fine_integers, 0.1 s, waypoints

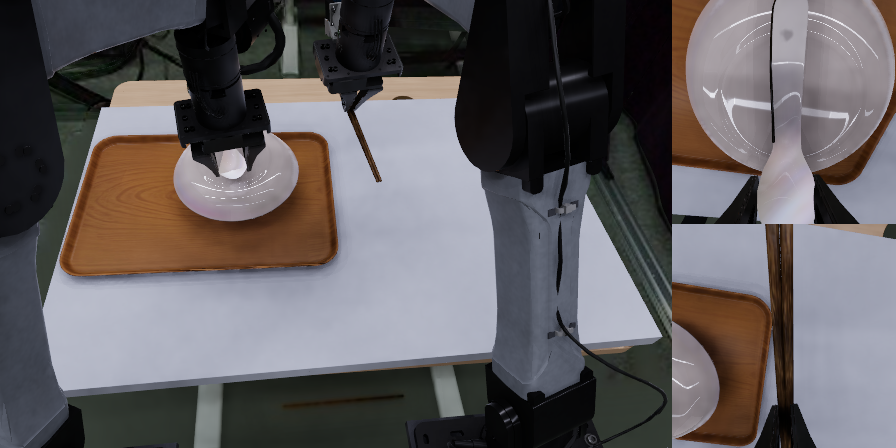R 441 -100 132, 17 3 -98, 17 -99 0, 9. L 349 63 112, 3 -1 -100, 18 -98 2, 38. Camera -84 -5 564, 59 -10 -80, -10 -99 5
44120,-9967,13208,-31066,-2656,-2769,924,34910,6291,11232,31105,2862,468,3760

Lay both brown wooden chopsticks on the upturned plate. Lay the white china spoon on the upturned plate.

44150,-10013,13226,-31029,-2646,-2818,27,34116,6763,10351,31228,3161,62,2714
